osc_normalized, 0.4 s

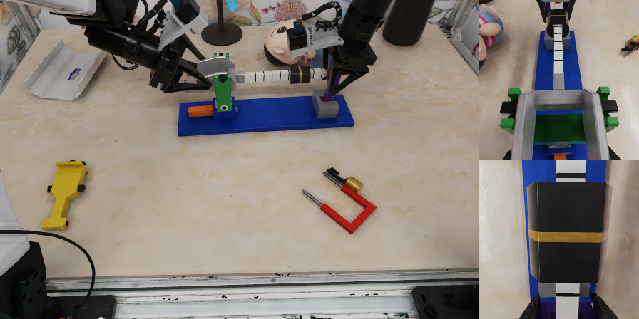R 404 -151 86, 0 21 -98, 100 5 1, 43. L 393 91 115, 4 -86 -51, -100 -4 0, 56. Camera -111 36 481, 63 -1 -77, -2 -100 -1

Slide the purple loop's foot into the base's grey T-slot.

[-0.003, 0.031, 0.002, 0.013, -0.005, 0.006, -0.25, -0.001, 0.006, 0.012, 0.053, 0.004, 0.005, 0.12]
